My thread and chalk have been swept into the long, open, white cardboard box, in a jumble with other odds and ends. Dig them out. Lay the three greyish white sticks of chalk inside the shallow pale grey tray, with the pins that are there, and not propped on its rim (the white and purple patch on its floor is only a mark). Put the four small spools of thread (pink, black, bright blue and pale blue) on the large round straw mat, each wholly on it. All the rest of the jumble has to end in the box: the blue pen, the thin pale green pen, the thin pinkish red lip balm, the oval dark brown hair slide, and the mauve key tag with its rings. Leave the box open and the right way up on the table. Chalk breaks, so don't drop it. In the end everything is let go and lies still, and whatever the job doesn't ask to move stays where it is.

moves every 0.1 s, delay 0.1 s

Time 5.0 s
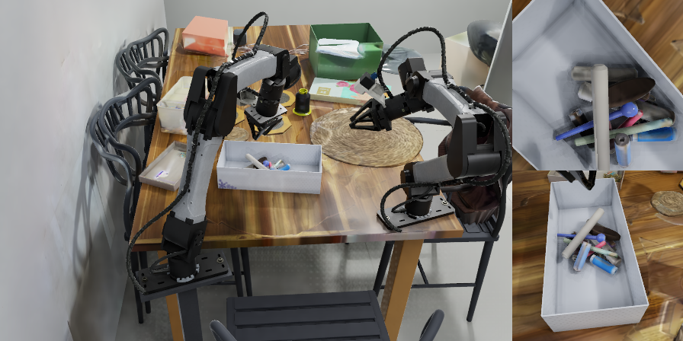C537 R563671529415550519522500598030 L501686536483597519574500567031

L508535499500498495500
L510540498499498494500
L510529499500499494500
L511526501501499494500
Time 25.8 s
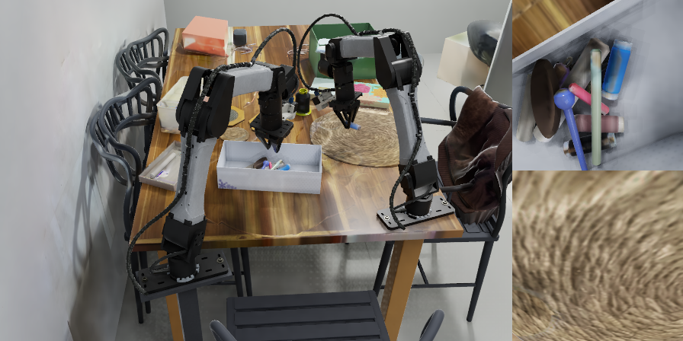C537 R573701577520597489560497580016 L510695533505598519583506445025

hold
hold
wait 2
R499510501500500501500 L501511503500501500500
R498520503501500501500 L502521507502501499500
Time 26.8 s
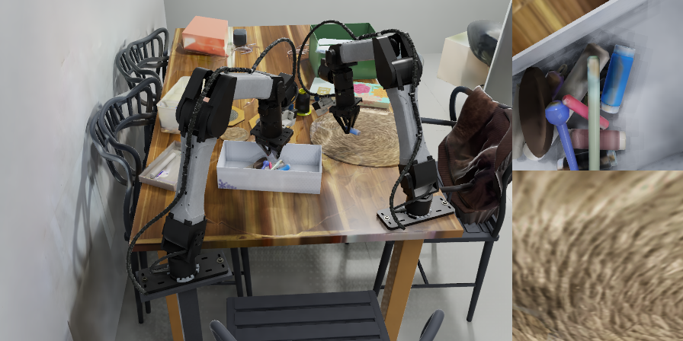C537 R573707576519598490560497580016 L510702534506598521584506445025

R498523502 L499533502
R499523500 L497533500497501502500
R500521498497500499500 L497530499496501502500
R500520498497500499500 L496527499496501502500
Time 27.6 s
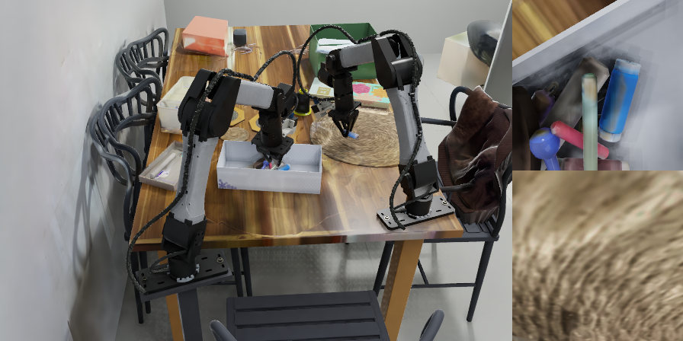C537 R573710578518598492560495580016 L511709535507597522583506445025

R501519496495500499500 L494526496495501503500
R501518496496500499514 L494524496495501503500
R501517496496500499513 L494522496495501503500
R501517496496500499508 L494520496496501503500
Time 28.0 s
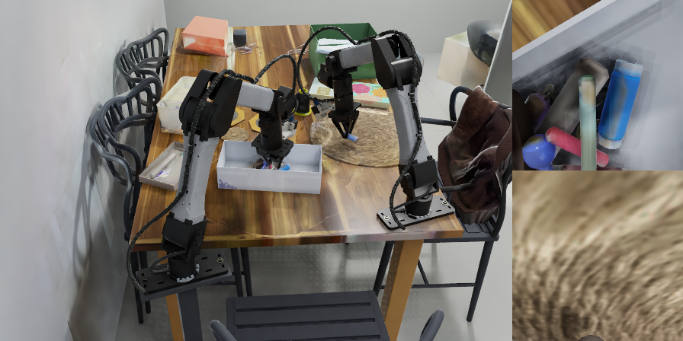C537 R573711578518598492560495580028 L511711535507597522583506445025

R501515496496500499500 L494519496496501502500
R500510497497500499500 L493519496496501502500
R500504498 L494518496495501503500
L495515496496500502500
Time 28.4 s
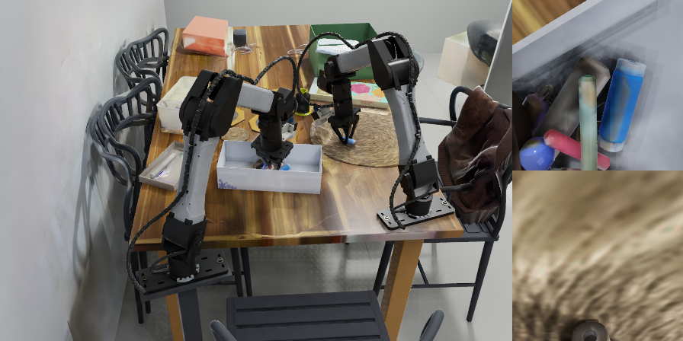C537 R573715577520597488560497580028 L510713535506598521583507445025

L497510497497500501500
L499503497499500500495
L500499500500500500495
L500499500500500500491
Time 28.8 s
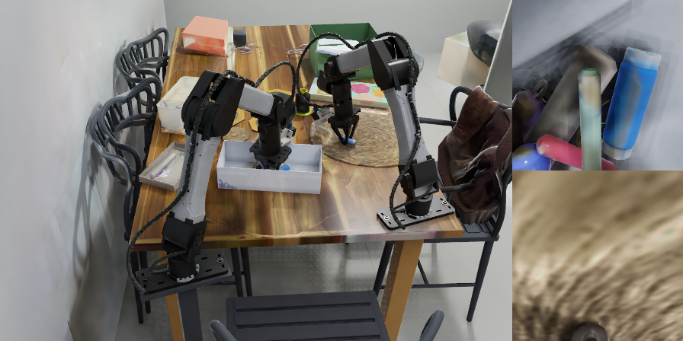C537 R573715577520597489560497580028 L509715534505598519583507444020

L500499500500500500491
L500499500500500500492
L500499500500500500494
L500499500500500500495
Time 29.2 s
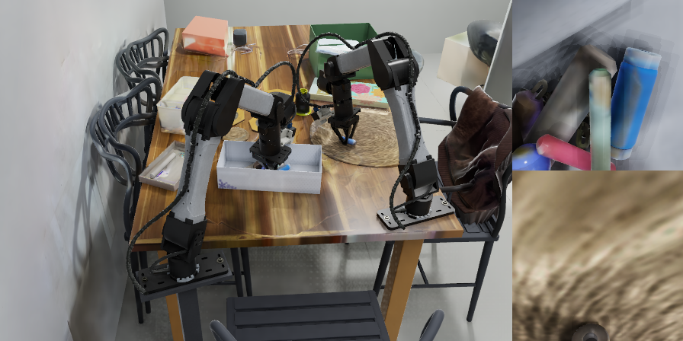C537 R573715577520597489560497580028 L509715534505598519583507444008

L500499500500500500495
L500499500500500500495
L500499500500500500495
L500499500500500500506
hold
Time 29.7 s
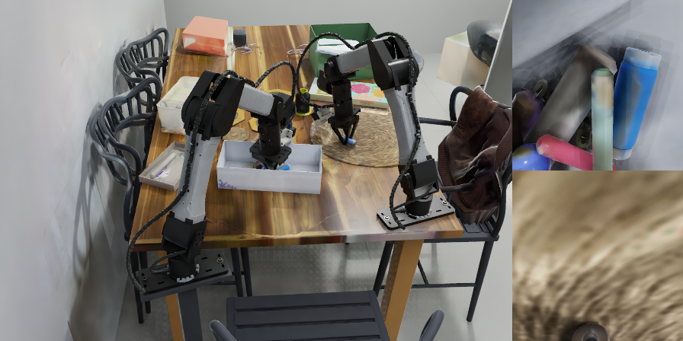C537 R573715577520597489560497580028 L509715534505598519583507444007

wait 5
R501492498499500500500 L499495497499500500500
R502485495498500499500 L499490495498500501500
R500471496499498500500 L502478496
R496458499501496501500 L505468498500499499500
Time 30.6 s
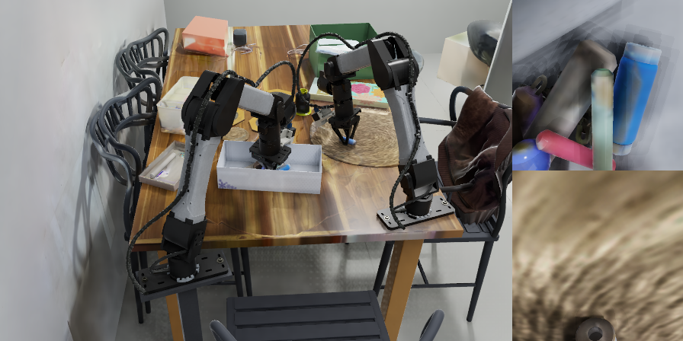C537 R574713575521597485560499580028 L508713533503599516583507444007

R487450498504492503500 L518463501503499496500
R481449494505487504500 L528464501504500493500
R484463491503488503500 L540472501505500491500
R490478494501492502500 L549480501505501489500
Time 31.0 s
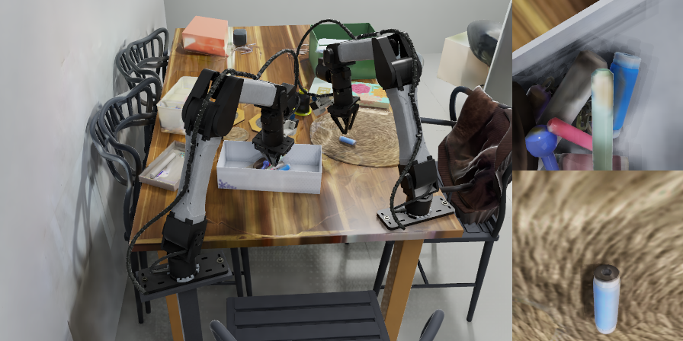C537 R570702575520598491553497585028 L514707535506598519583505444007

R497489498500496501500 L539488500504501491500
R498492501 L534501502503500492500
R498492502 L530513504502499494500
R498492503 L524525505501499495500
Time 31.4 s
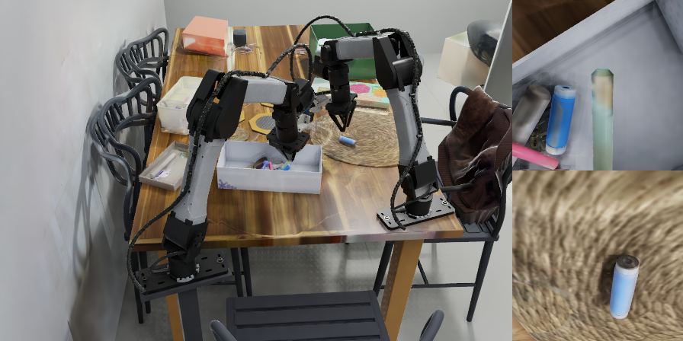C537 R569700573520597490551498586028 L524705534513597521582502443007

R498494503 L517532504501499496500
R498496501 L512529502501500497500
R499497500 L508528500
R499497500 L509521501
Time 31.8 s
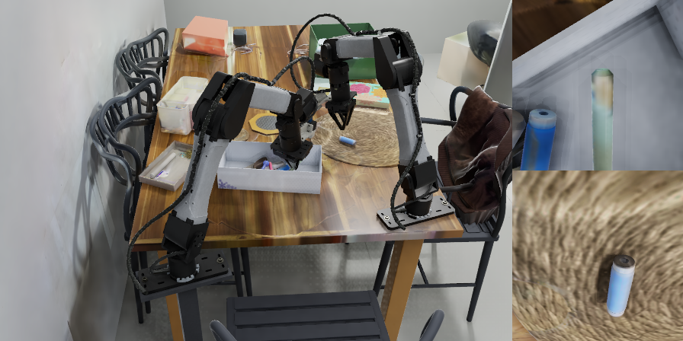C537 R569699574520598491550498587028 L525713534513597521582501443007

R499497501 L508517500
R499498501 L508511500
L508508499
L507506499
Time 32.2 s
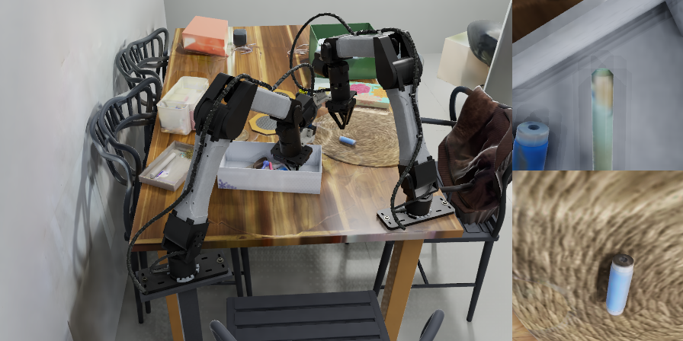C537 R569699574519598492550497587028 L526716535514597522582501443007

L506507498
L506507498499500499514
L506507497499500499514
L505506497499500499509
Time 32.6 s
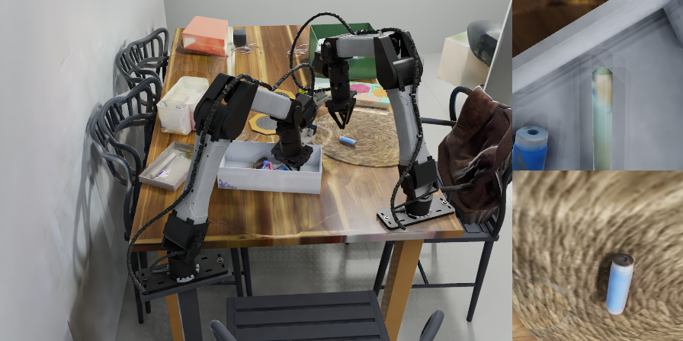C537 R569699574519598492550497587028 L527717535514597521582500443020

L504504498
L502501500
L500501501
hold
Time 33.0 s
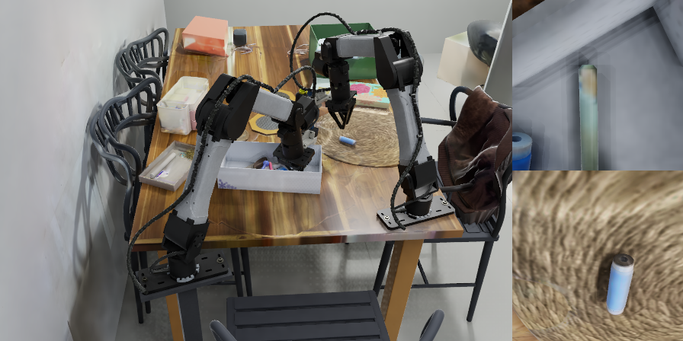C537 R569699574519598492550497587028 L528717534515597521582500443020

hold
L498500499
L497501498499500501500
L496494496498500502500
L495487495497500502500
L496472496
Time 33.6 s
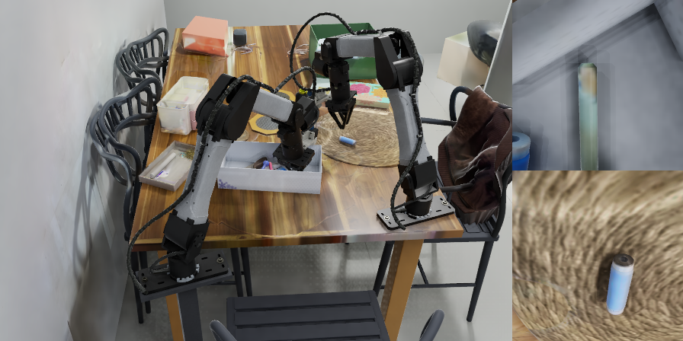C537 R569699574519598492550497587028 L527717533514597519582500443020

L499457499500501500500
L501452501
L497447501504503497500
R500500500 L494440502506504495500
